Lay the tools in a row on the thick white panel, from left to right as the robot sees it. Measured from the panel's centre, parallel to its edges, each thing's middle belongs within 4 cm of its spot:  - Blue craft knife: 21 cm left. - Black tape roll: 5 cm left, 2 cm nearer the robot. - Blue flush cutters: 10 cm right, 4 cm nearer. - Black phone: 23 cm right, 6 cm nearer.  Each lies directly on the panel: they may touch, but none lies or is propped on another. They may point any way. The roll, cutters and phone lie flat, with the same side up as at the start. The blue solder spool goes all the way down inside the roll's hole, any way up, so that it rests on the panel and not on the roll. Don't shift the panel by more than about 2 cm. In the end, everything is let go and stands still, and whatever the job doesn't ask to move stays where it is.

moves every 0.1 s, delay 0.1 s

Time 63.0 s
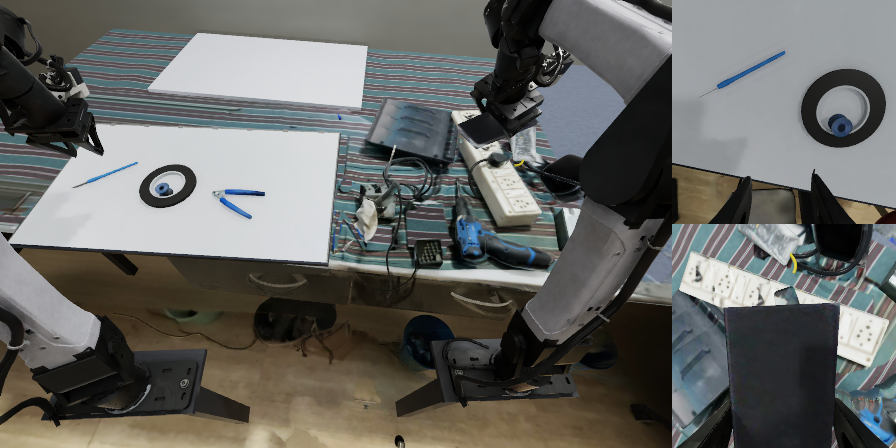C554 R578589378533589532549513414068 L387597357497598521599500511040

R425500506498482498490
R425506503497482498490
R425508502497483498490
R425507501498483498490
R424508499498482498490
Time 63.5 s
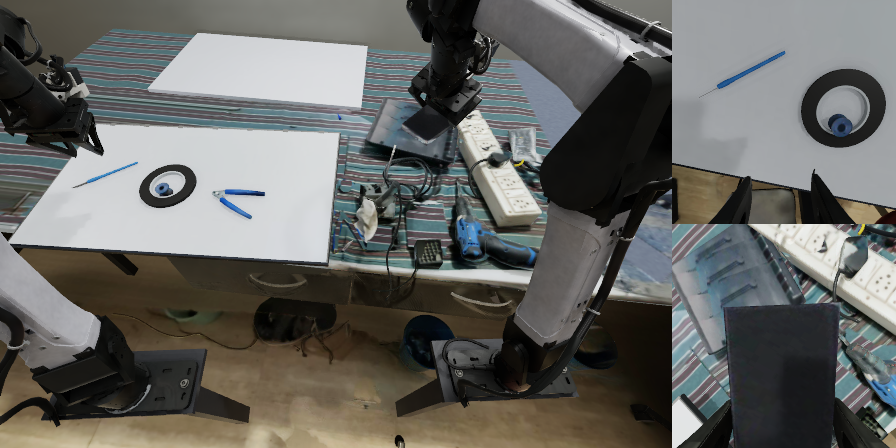C554 R548587379524589539571511430068 L387597357497598521599500511040

R424510496498482498490
R425514491498482498490
R425518487497481497490
R428523480497481497490
R429527475497481497490
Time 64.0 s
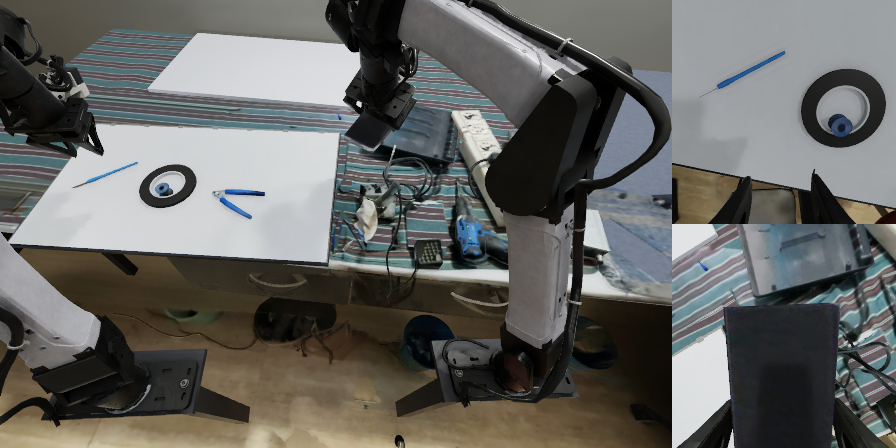C554 R517590374514589544587510451068 L387597357497598521599500511040

R432532469498481497490
R435538465497481496490
R439545460496482495490
R441548458496482494490
R445552460495483493490
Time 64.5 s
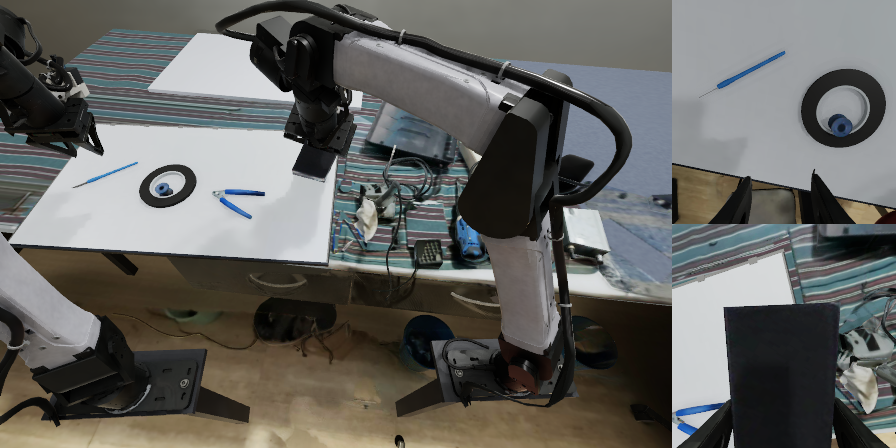C554 R493597362503588547596511473068 L387597357497598521599500511040

R449555461494484492490
R466559473493489490490
R479561482493493489490
R490550491494497491490
R495538495495498494490
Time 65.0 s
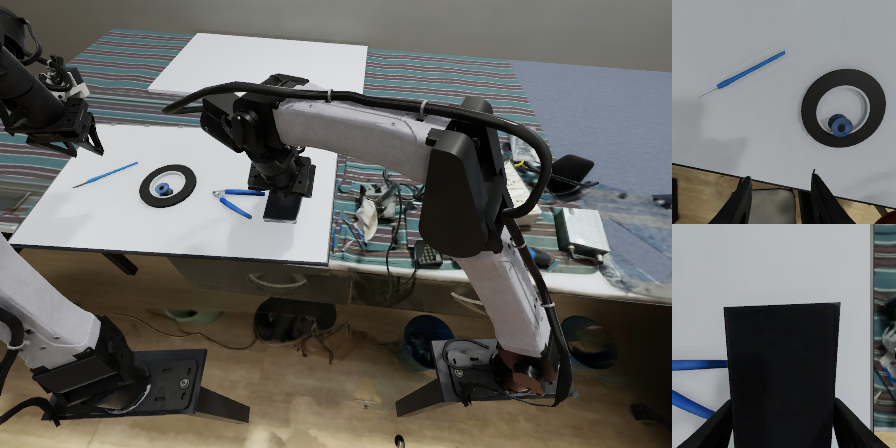C554 R478616351505591542599500488068 L387597357497598521599500511040

R495526495497499496490
R496522495497499496490
R497522494497499496490
R497521494497499496490
R497518494497499497490
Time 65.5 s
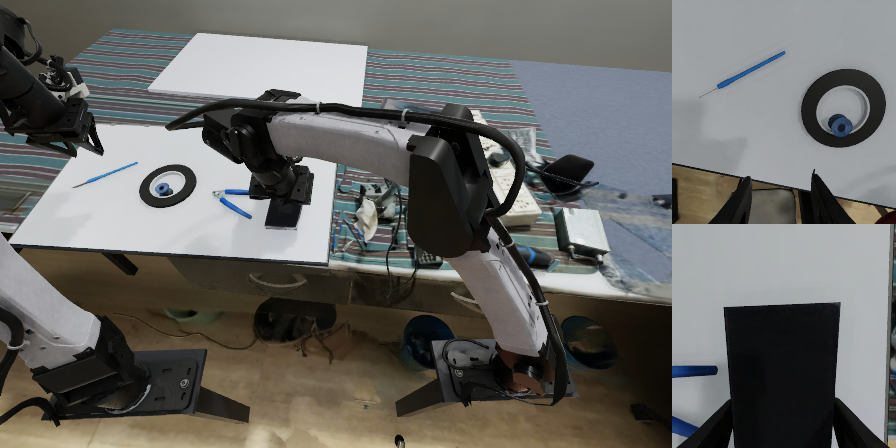C554 R478619351506591541599498489068 L387597357497598521599500511040

R496518494497499497490
R496518494497499497490
R496518494497499497490
R496514495498499498490
R496506496
R497499498
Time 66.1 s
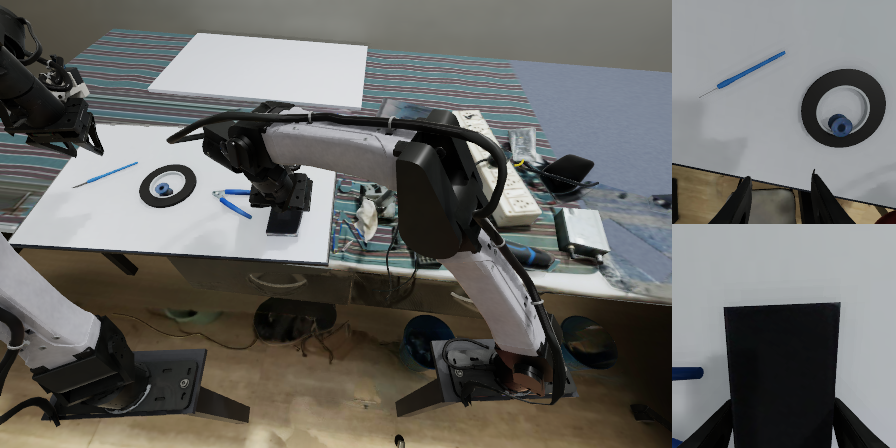C554 R478624350509592539599495490068 L387597357497598521599500511040

R499498500
R499498501
R499498501
R499498501
R499498501
R499498501
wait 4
R500500500500500500516
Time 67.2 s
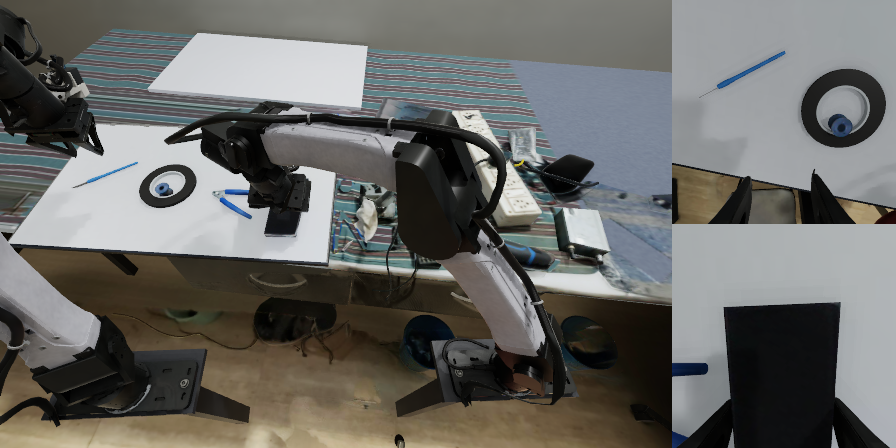C554 R477623349508592539599496490068 L387597357497598521599500511040

R501500500500500500516
R501500500500500500514
hold
hold
hold
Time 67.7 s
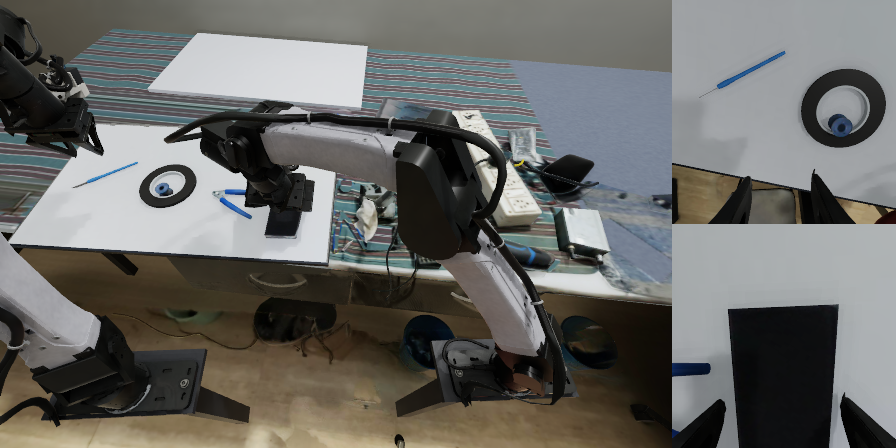C554 R477623350508592539599496490083 L387597357497598521599500511040

R501488500501500502500
R501475500503500505500
R500455500505500508500
R500438500507500512500
R505429492506500510500
R509428485504500507500
R509436481503500505500
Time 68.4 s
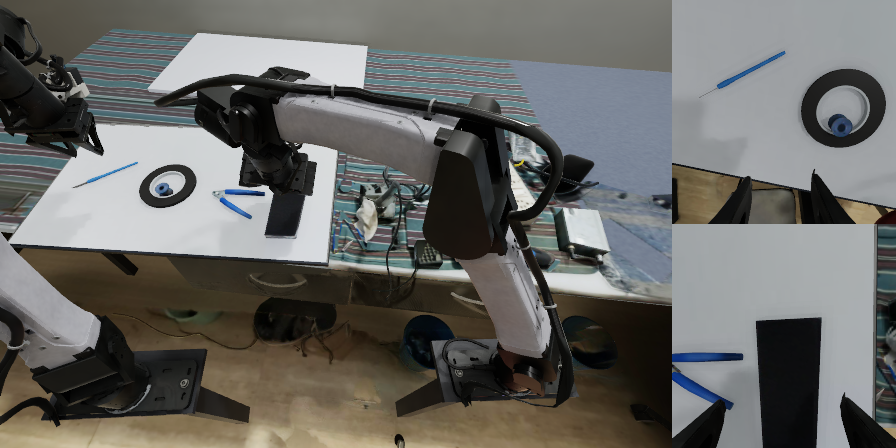C554 R478604348500590544599505490083 L387597357497598521599500511040

R506444481503500505500
R505463487502501503500
R503478494502501503500
R502488498
R503492498
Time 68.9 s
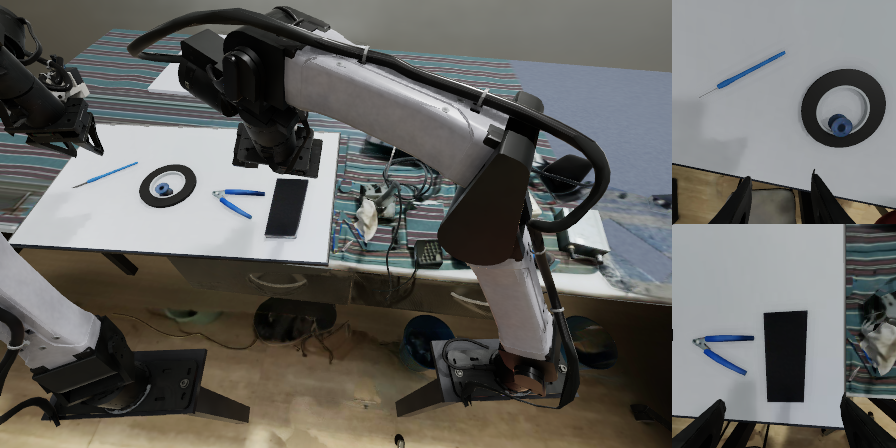C554 R479592344496589545599509491083 L387597357497598521599500511040

R503492498
R503492498
R503492498
R502495498
R502498499
hold
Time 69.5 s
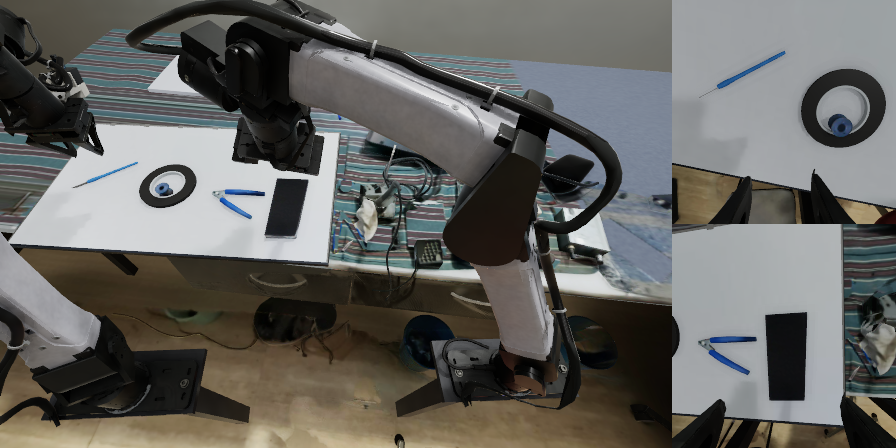C554 R479589344495588547599511490083 L387597357497598521599500511040

R501502499
hold
hold
hold
hold
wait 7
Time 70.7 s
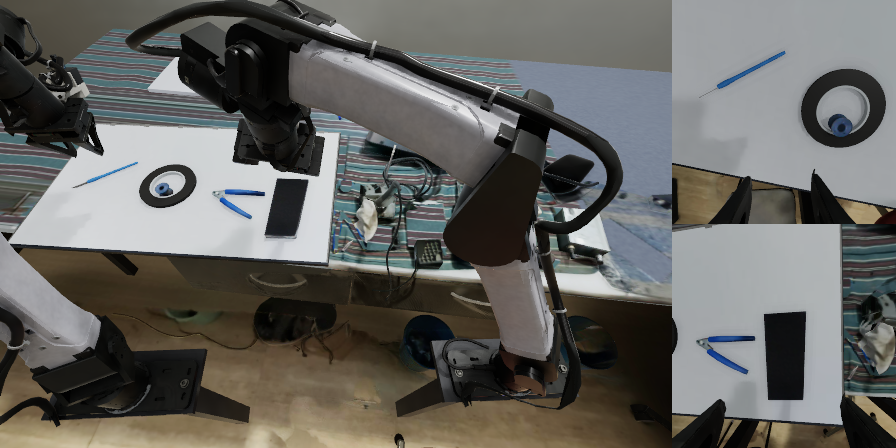C554 R479590344496588546599510490083 L387597357497598521599500511040

hold
hold
hold
hold
hold
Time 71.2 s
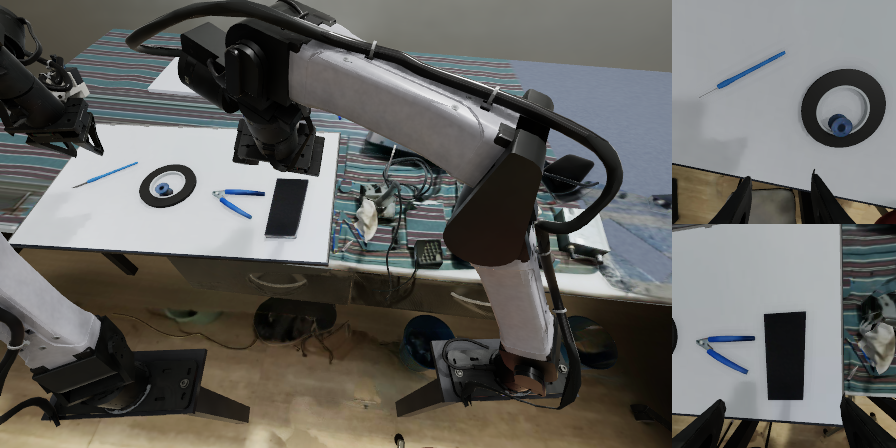C554 R479590344496588546599510490083 L387597357497598521599500511040

done
